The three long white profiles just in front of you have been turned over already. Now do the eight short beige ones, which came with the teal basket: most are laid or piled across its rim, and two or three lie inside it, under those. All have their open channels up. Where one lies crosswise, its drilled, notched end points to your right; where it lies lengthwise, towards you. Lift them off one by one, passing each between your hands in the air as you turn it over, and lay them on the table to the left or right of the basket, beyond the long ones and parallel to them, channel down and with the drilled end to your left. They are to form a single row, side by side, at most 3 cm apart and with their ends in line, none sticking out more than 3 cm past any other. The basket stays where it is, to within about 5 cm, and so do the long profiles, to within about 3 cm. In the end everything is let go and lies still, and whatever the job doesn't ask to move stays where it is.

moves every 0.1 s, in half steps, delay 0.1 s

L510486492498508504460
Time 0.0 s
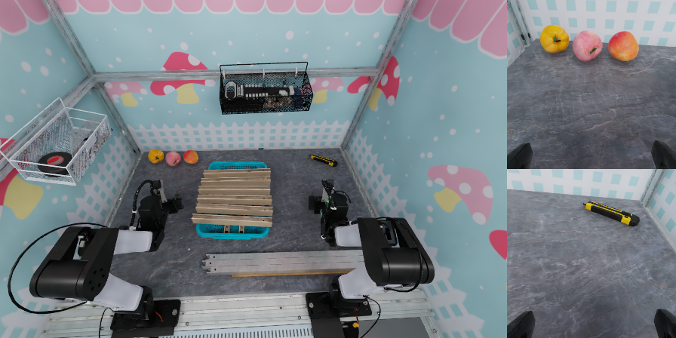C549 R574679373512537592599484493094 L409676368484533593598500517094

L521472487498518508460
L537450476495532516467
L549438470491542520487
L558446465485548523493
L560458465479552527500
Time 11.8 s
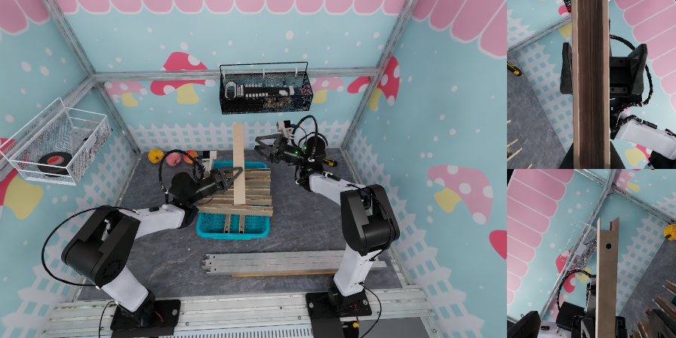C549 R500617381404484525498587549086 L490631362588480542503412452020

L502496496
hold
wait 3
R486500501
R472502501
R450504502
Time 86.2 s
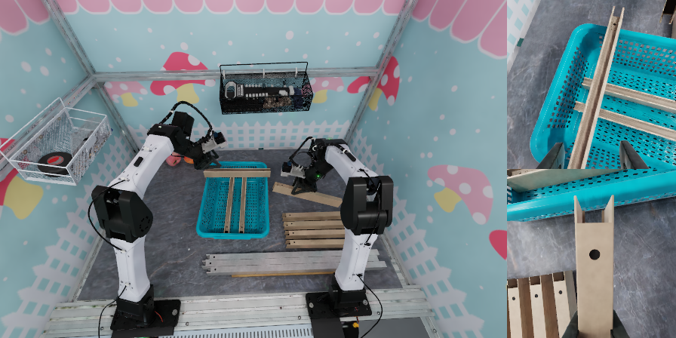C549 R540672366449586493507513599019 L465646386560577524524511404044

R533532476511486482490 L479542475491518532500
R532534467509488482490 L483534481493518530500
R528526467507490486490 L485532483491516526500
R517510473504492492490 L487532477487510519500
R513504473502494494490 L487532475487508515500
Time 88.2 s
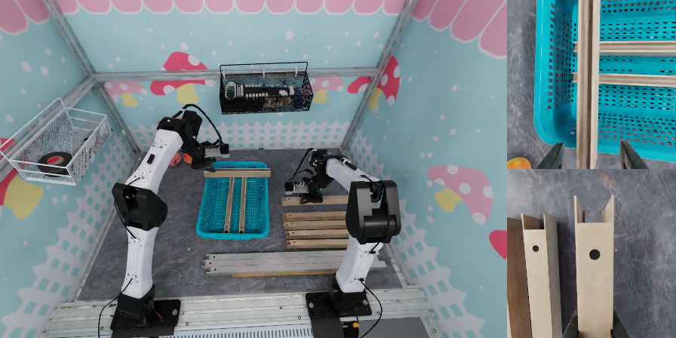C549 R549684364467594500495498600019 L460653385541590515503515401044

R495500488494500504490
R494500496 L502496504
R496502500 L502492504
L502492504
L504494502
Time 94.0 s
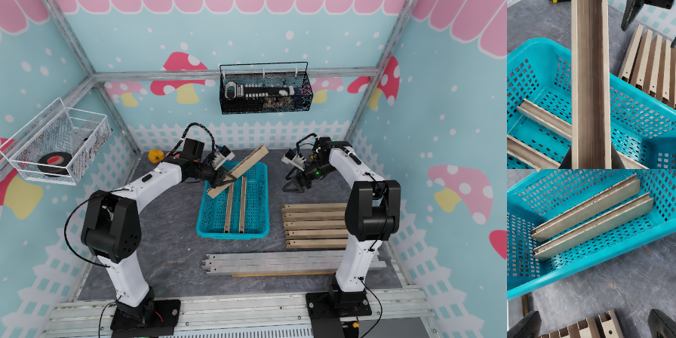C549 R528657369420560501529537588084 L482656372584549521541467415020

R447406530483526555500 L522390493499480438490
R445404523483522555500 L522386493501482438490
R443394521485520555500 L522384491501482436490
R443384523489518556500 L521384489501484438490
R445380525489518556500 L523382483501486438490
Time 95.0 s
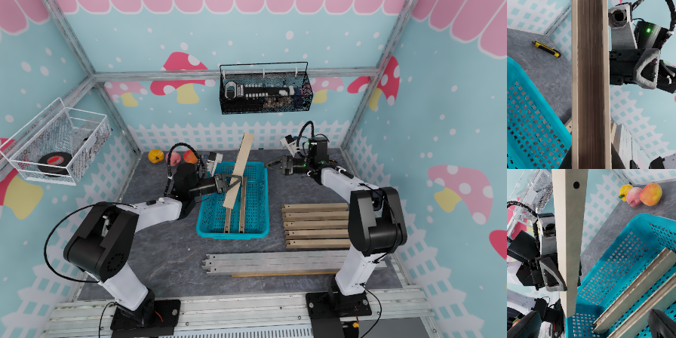C549 R509639378402513515519579558084 L489646364593503537525422442020

R469380517502512540500 L498394494506484456490
R475394517500514536500 L494402496506486460490
R479412517501514532500 L494414494504486464490
R483432517499512528500 L496420492506488466490
R493452516501512520500 L492426494511488474490
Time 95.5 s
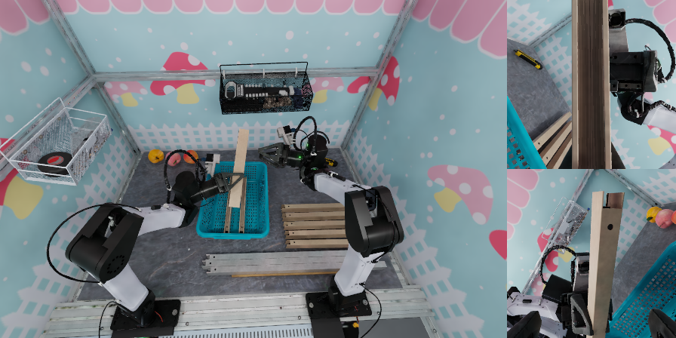C549 R503626379402496518506585552084 L490640363590490542514414451020

R495458516501512516500 L490428496511488476490
R495458514503510516500 L490432496511490478490
R493458514503510516500 L492432494511490478490
R491458514503510516500 L492432492511490478490
R493454514505510516500 L492432492511490478490
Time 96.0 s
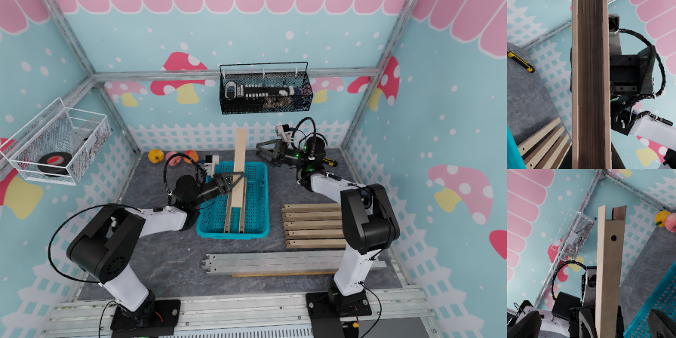C549 R501624380403491520501589546084 L491638362588486545509411455020

R495454512507510514500 L492432494511490480490
R497458512509510512500 L490434496515492483490
R502460510512510511500 L488436495517492485490
R504462510514508509500 L488436495519492487490
R504464508514508507500 L488440495517494489490
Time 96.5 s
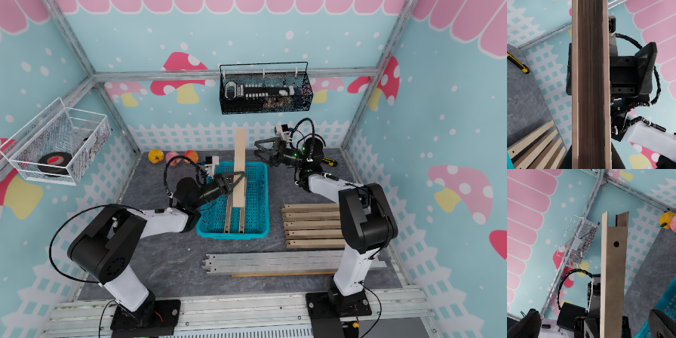C549 R500622381403488522499590543084 L491637362587483547506410457020

R504466508514508507500 L490442496516494491490
R502468506514506507500 L490446496516494491490
R502472504512504505500 L494460498512496493490
R500480502508502502500 L498478500508498496490
R500492500 L502494502
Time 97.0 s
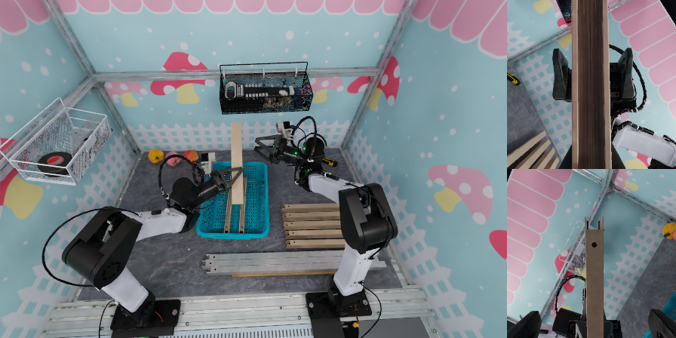C549 R500618382404484525498587549084 L490630361584476548503413451020

hold
hold
hold
R480502497500496498500
R462502496498494496500
R436504497498492494500 L502504502
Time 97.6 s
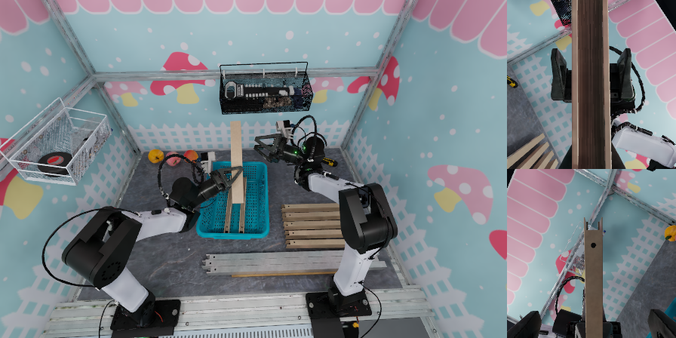C549 R498617381404484523497587549084 L490629361584475548502413450020

R420510498496492492500 L500506500
R426518503496496492500 L500506500
R438524505494500494500 L500506500
R465524510494504496500 L500506500
R487520513496506496500 L500506500
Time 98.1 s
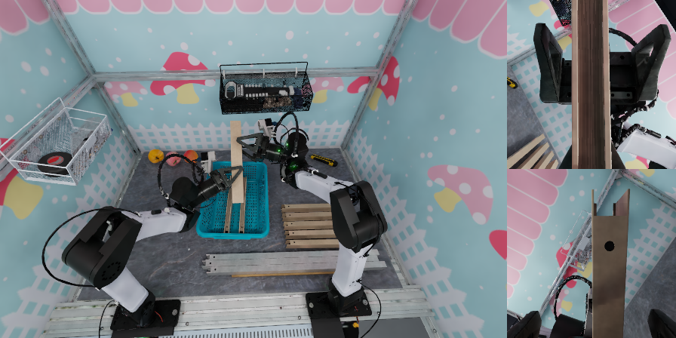C549 R484617379403486517496587549084 L490629361584475548503413450020

R499514512498506496500 L500506500
R504508510 L500504500
R504508508498502498460
R502506506500500498460
R502504504500500498460
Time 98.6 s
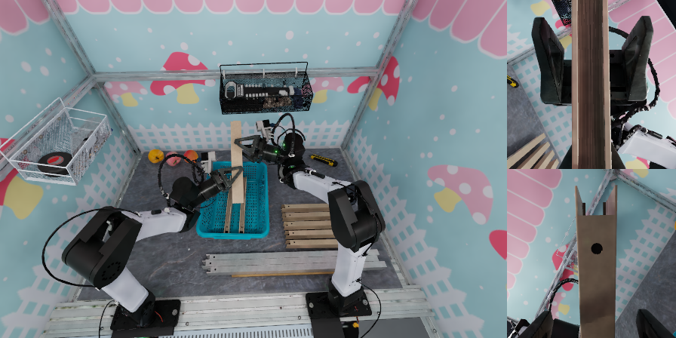C549 R483618380403487520498587548045 L490630361584476548503413451020

R502504502500500498460
R500506502498500500464
R500504500498500500482
R500504500500500500482
R500504500498500500482
L500502500498500500526
L500502500498500500526
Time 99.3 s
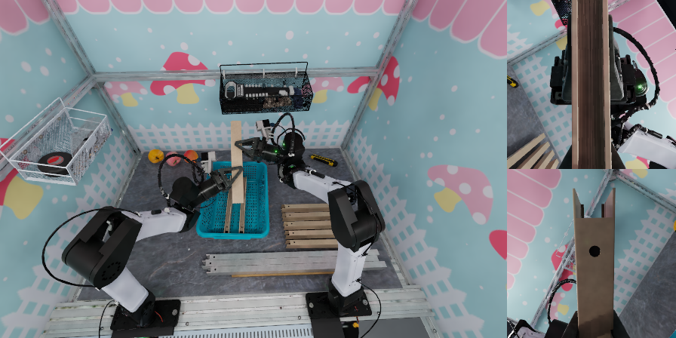C549 R483618380403487520498587549019 L490630361584475548503413450023

L500502500498500500521
hold
R502494496
R502494496
R516496495 L488506493
R530498491 L479510487
R549496486508496494490 L469520479498498508500
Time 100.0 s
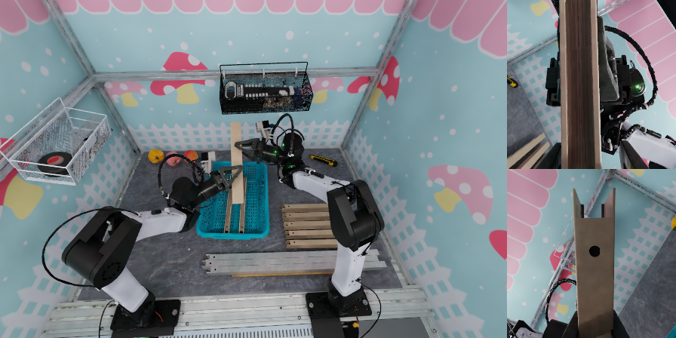C549 R484621380403489520499589546019 L490630361584476548503413451044

R565484483517494487490 L461528476497494514500
R571470477529490477490 L467534478499488526500
R571468473538488468490 L477540483498484536500
R564478469540484460490 L485556487494480546500
R558484469540480456490 L486578493486476551500
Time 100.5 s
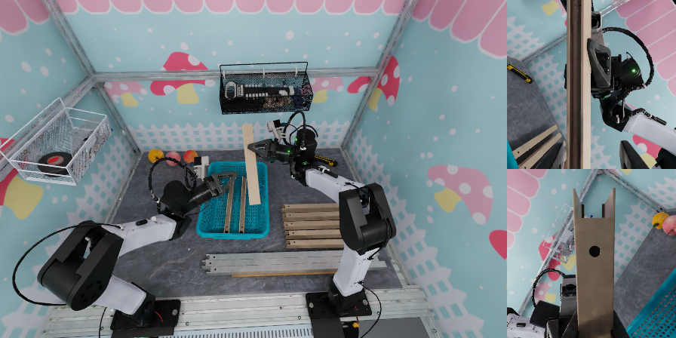C549 R497621381402501518511582556019 L484631356584485553517415450044

R558498465536478454490 L486596497479476555500
R562514461532476453490 L486606495475476559500
R564534455526474453490 L482606497473476559500
R564554455522472451490 L480598495475476559500
R566580457514470449490 L480584497477476557500
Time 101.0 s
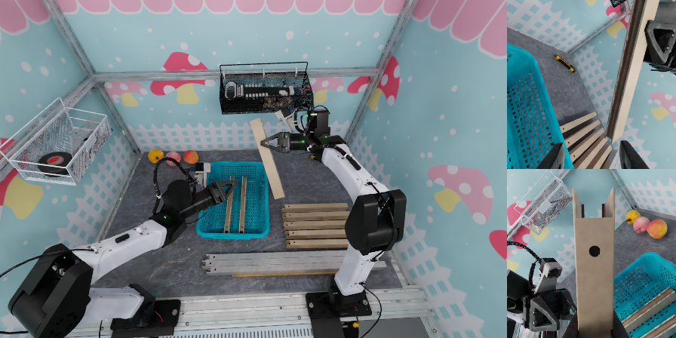C549 R508618381404524514526558577019 L482644353577516562547420463044

R568592455510470448490 L478574495477478557500
R570594449510470448490 L476572495477480557500
R569586445510470450490 L472572493475480557500
R566580449512470453490 L470572491475482555500
R562578457512468455490 L470572489475482555500
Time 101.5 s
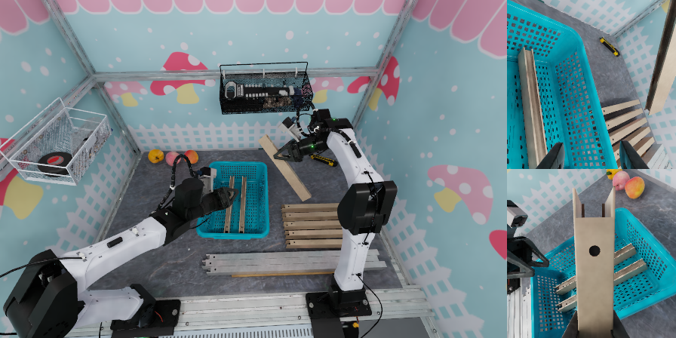C549 R520634379416553507531538587019 L481652351562545565572435476044

R546556464507476468490 L472564493480486543500
R543558470505476470490 L474568493478488545500
R545562472507476470490 L472566491476488545500
R541558474503480474490 L478556493480490539500
R543572474501480474490 L478554489480492539500
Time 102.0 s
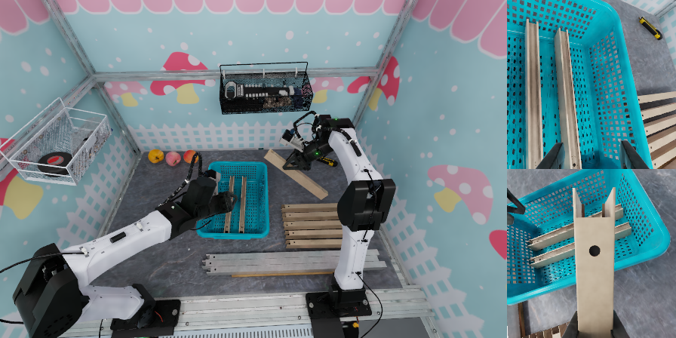C549 R529646377429571504525520595019 L479659349546564562586451487044

R545576474501478472490 L474556489480492543500
R541572476501480474490 L476552491480492541500
R543572480505478474490 L476552489480494541500
R543574482507478474490 L473554487478494543500
R543572482507478476490 L473552487480494541500
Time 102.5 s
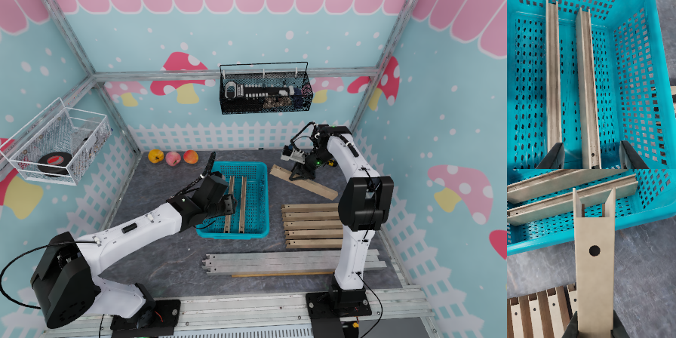C549 R537661375443582499516512598019 L478665348531577556594467493044

R543570482507478474490 L473552485480496541500
R541564484509478476490 L471550485480496541500
R537558484509480478490 L473544487480496539500
R531544485507482482490 L475538487484496535500
R527530487507486486490 L475534487487498531500
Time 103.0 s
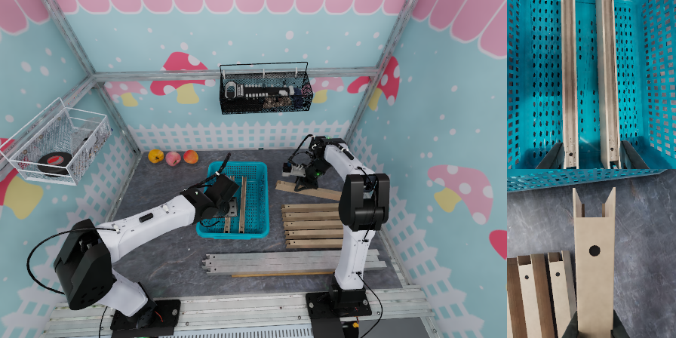C549 R544677374458591498505505600019 L477670347516586548599483496044

R521520489504488490490 L475532487489498528500
R519518485502490494490 L476530491489498524500
R515512483500492496490 L478526493491498522500
R513510481498492496490 L482524493491498520500
R509508478496494496490 L482522493493498520500
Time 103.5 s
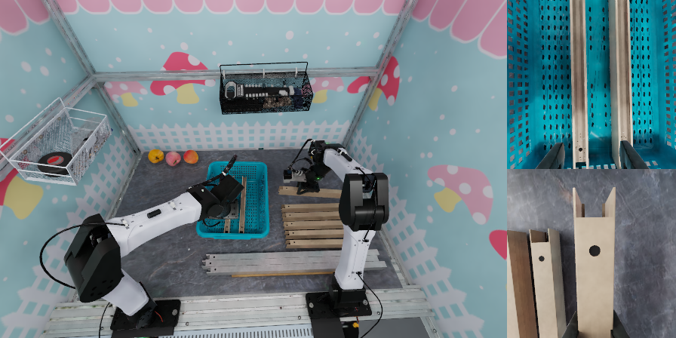C549 R547682375464593500499499600019 L475672346510589545600491497044

R509508478496494498490 L484522493493498520500
R507510476496494498490 L482524493493498520500
R507506476494496498490 L482522493493498518500
R505500478494498500490 L482520493493498516500
R503494478494498502490 L484518495495498514500
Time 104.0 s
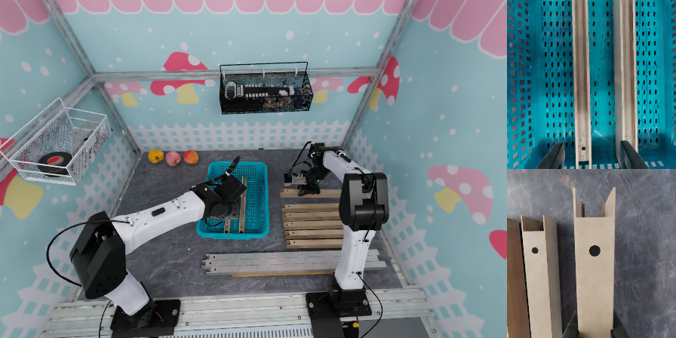C549 R548685375467594501496497600019 L475673345506590543600495497044

R501494476492498502490 L486516495495498514500
R499494476492500504490 L486516497495498512500
R499492474492500504490 L486516497495498512500
R499492476492500504490 L486516495496498510500
R499490480494500504490 L490510498498498508500
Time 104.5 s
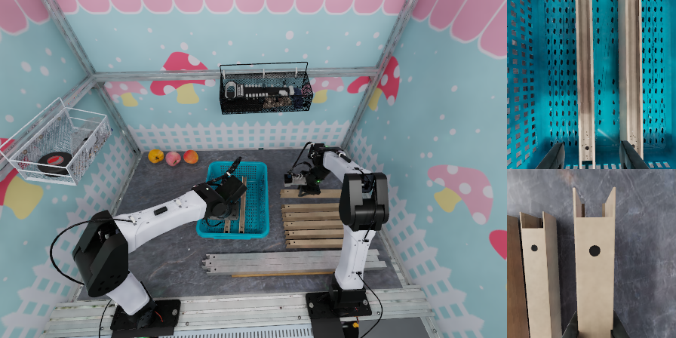C549 R549685373467594499496499600019 L474675345503591541600498497044

R497488488 L494504498
R494488494
R494490498
R496496500
hold
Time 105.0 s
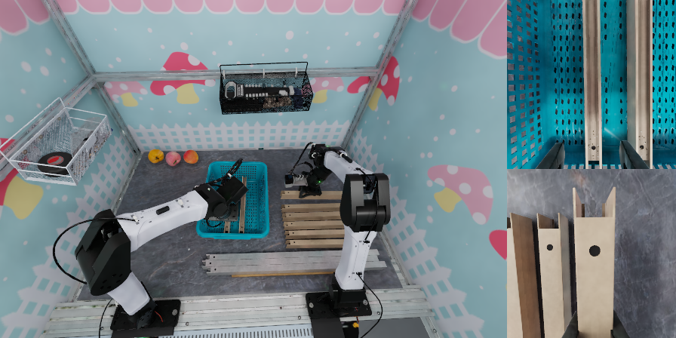C549 R548684372466594498496500600019 L473675345500591541600501497044

hold
hold
hold
R502518504502500494490 L505512520502500498506
R506536508505500488490 L508526538502502496506
R506552508505500486490 L507544558
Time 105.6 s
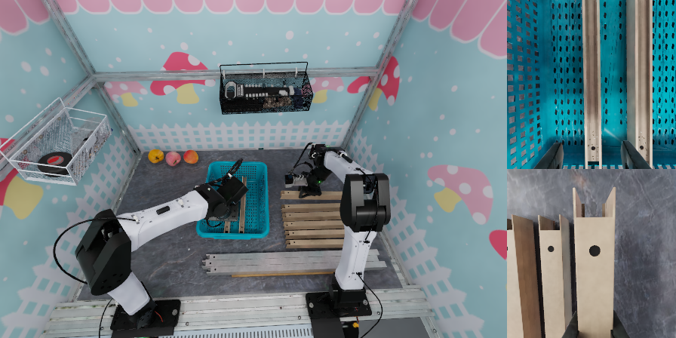C549 R549685371466594498496501600019 L474677346500591541600501497050

R507558512505502484490 L505556570
R505552514505502486490 L505546564502502494500
R503548512502502490490 L509546556504504494500
R504546508498502492490 L514546551504504492500
R504540504496502494490 L510548543502504494500
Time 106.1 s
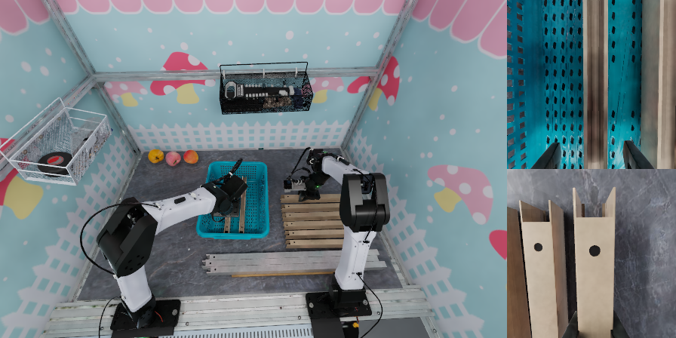C549 R549691372469595500495498600019 L473688356499591541600502498050

R504536504496502494490 L504552534
R502536502494502494490 L505532524
R502534502494502494490 L505516516500502494500
R502534500494502494490 L504508508
R504532500494502494490 L502506504
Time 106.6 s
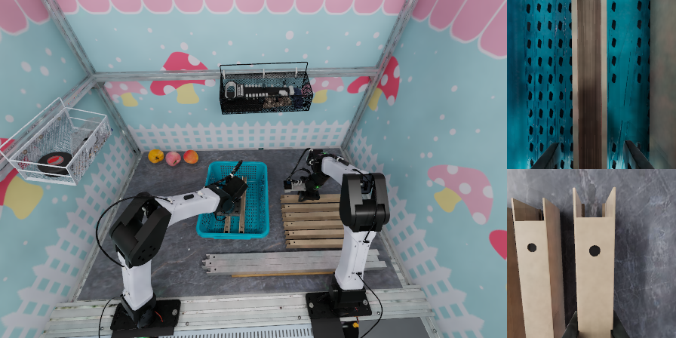C549 R549692372470595501496498600019 L473693360499591542600502498050

R502528500494502494490 L502506504
R502518500 L500506504
R500506500500500498514 L500506504498502498463
R500504502500500498513 L500504502500502498463
R502504500500500498511 L502502500500502500480
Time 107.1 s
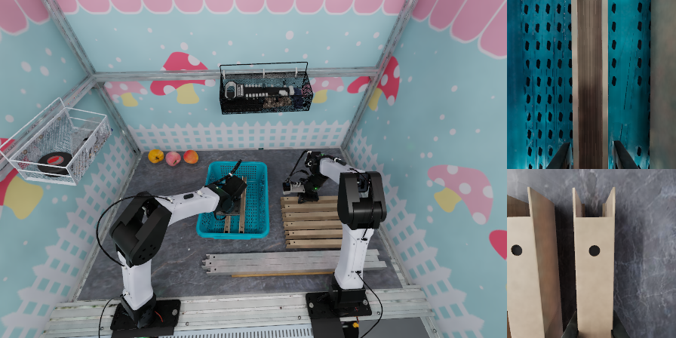C549 R550695372472596499496500600031 L473694360500591541600500498020

R500502498 L502502498500502500493
L502502498500502500493
L502502498500502500493
L502502498500502500481
hold
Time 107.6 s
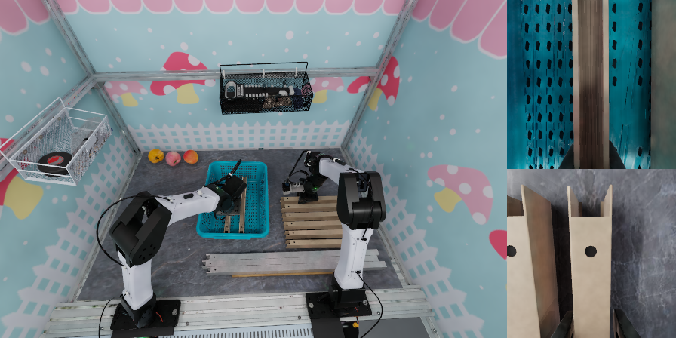C549 R550695372473596499496500600031 L473694360501591541600500498020

hold
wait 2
R500480498 L500482498
R500460498 L500464498
R498428500 L498428498
R496400506502502502500 L498392498
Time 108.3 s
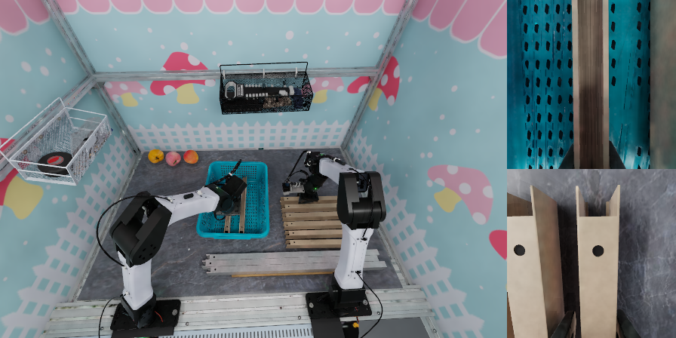C549 R550694371473596497496502600031 L474693360501592540600501497020

R490398508500510508500 L498368500
R484406501493516512500 L498354500
R480422493491518514500 L494374496
R472430495489524518500 L488384489
R468440495485530521500 L485390487
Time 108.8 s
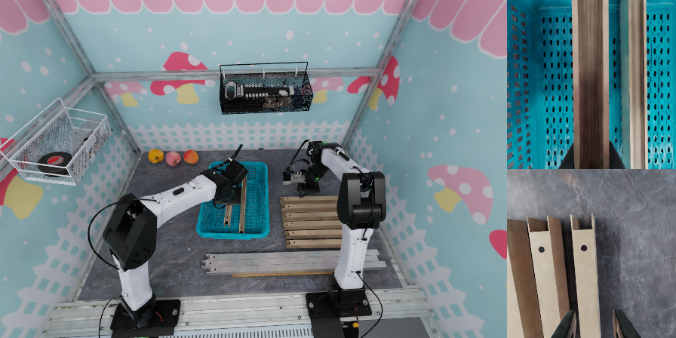C549 R548682373469595496503505600031 L475675362502591541600499496020

R468446499485528521500 L485398487
R464446502483532525540 L488396489502494494490
R458450502479536529540 L489400485503492488490
R454450502474540533535 L493408484505490476490
R450446504472542535515 L497412488510486464490
